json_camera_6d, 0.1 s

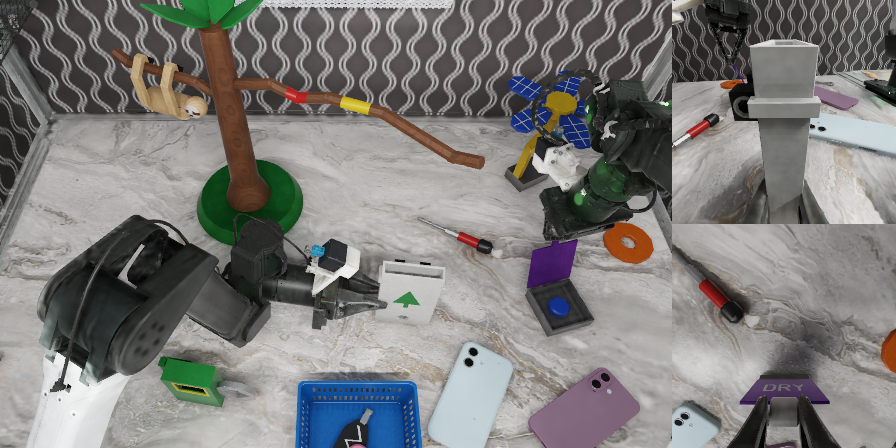R 318 11 732, -5 43 90, 96 -21 16, 23. L 62 104 727, 99 15 0, -12 82 -56, 20. Camera 714, 1 -57 -82
{"right": {"position": [0.318, 0.011, 0.732], "rotation": [-0.257, -0.878, 0.405, 0.965, -0.209, 0.159], "gripper": 0.023}, "left": {"position": [0.062, 0.104, 0.727], "rotation": [0.081, -0.555, -0.828, -0.122, 0.819, -0.560], "gripper": 0.020}}

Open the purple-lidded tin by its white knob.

{"right": {"position": [0.319, 0.009, 0.728], "rotation": [-0.261, -0.880, 0.397, 0.964, -0.214, 0.160], "gripper": 0.040}, "left": {"position": [0.062, 0.104, 0.727], "rotation": [0.080, -0.554, -0.829, -0.123, 0.820, -0.560], "gripper": 0.000}}
